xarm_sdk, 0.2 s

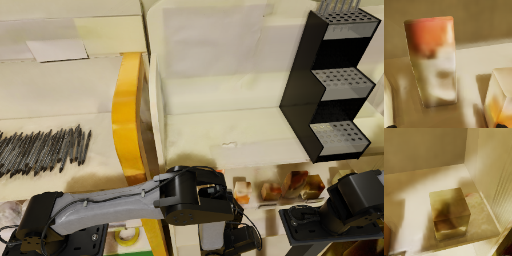R 143 -575 -145, 89 -18 -42, -20 -98 -1, 92. L 182 -103 -197, 97 -13 -22, -15 -99 -5, 79. Camera -218 19 540, 72 -4 -69, -7 -100 -1
right.set_servo_cartesian([142.5, -575.1, -144.6, -179.3, -65.3, -12.4])
right.set_gripper_position(848)
left.set_servo_cartesian([182.3, -102.8, -197.5, -167.1, -77.0, -21.0])
left.set_gripper_position(731)

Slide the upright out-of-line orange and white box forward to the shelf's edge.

right.set_servo_cartesian([142.6, -575.1, -144.6, -179.3, -65.3, -12.3])
right.set_gripper_position(850)
left.set_servo_cartesian([199.6, -106.6, -172.1, -186.5, -74.6, -2.9])
left.set_gripper_position(729)
